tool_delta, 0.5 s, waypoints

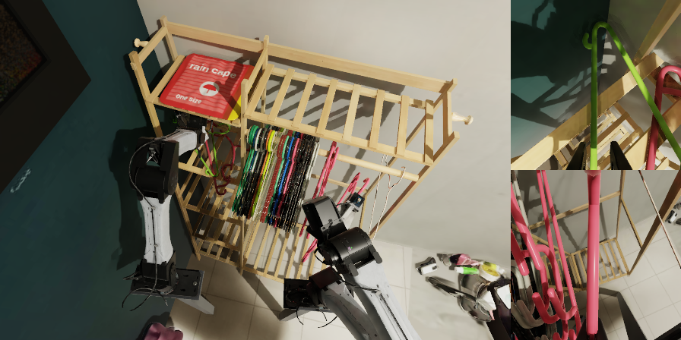R 216 728 263, 26 81 53, 78 15 -61, 5. L -247 875 680, -35 72 60, 84 -4 54, 22. Camera 921, 1 86 51, 100 -1 0

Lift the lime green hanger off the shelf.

R524491500503516478495 L498499507500502500499
